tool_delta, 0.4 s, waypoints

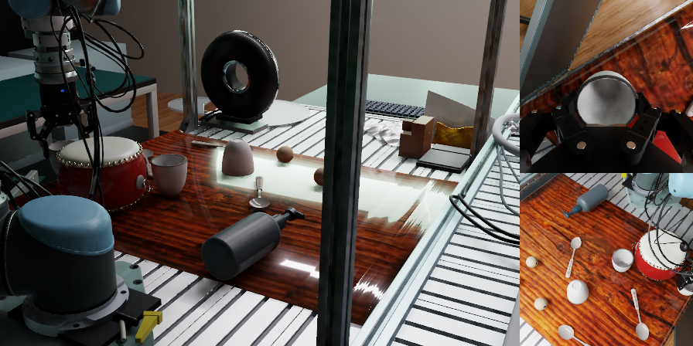R -421 439 1239, 0 100 -1, 86 0 51, 77. Camera 507, 0 37 93, 100 0 0

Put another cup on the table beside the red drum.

R495500505500500500459
